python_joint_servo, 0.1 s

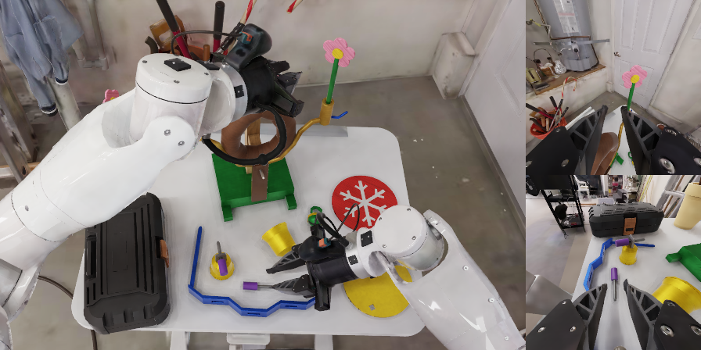R joints -80 -47 65 -101 6 16 68, 340 -61 41, 0 77 -64, 100 -1 -1, 25. L joints 29 -65 -41 -107 -89 53 39, 530 -74 352, 67 -59 -44, -65 -76 3, 27. Camera 7 -15 868, 56 -3 -83, -1 -100 3
right.servo_j([-1.397, -0.822, 1.130, -1.764, 0.104, 0.276, 1.185])
right.gripper.move(0.025)
left.servo_j([0.510, -1.133, -0.713, -1.871, -1.549, 0.920, 0.679])
left.gripper.move(0.027)

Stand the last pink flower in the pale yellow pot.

left.servo_j([0.419, -1.140, -0.619, -1.837, -1.605, 0.872, 0.697])
left.gripper.move(0.028)
